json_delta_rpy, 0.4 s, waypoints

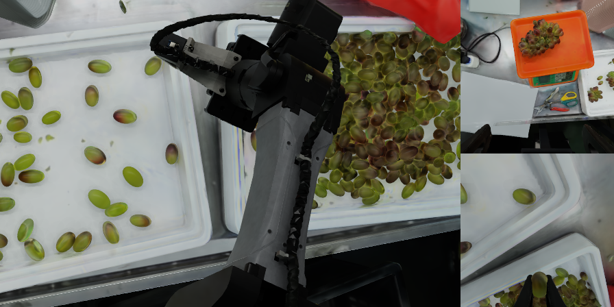R 433 -444 96, 12 -6 -99, 89 -43 14, 15. L 275 254 385, 47 -1 -88, 0 -100 2, 93. Camera 377 -51 1054, -4 -38 -92, -4 -92 39

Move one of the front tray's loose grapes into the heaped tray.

{"right": {"position": {"x": -11.9, "y": -65.5, "z": -18.0}, "rotation": {"roll": 1.0, "pitch": 2.2, "yaw": -8.1}}, "left": {"position": {"x": 0.0, "y": -0.1, "z": 0.0}}}
